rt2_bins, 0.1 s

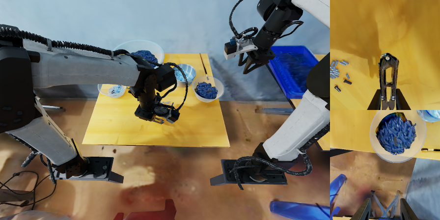R 337 -286 191, -1 13 -99, 99 11 0, 41. L 191 67 57, 0 0 -100, -94 34 0, 20. Camera -79 0 551, 52 2 -85, 2 -100 -1

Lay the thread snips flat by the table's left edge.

0 128 128 128 128 128 128 142 129 139 129 127 128 132 231
